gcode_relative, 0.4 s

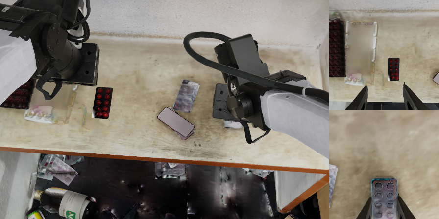R 342 -107 21, 41 -1 -91, -3 -100 -1, 34. L 337 192 121, 36 1 -93, 1 -100 -1, 50. Camera 1 3 700, 43 4 -90, 8 -100 -1

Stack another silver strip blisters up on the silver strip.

T1 G91 G1 X0.0 Y-0.1 Z-1.0 A-0.2 B0.1 C0.0 S49.6
T2 G91 G1 X0.0 Y0.0 Z0.0 A0.0 B0.0 C0.0 S50.0
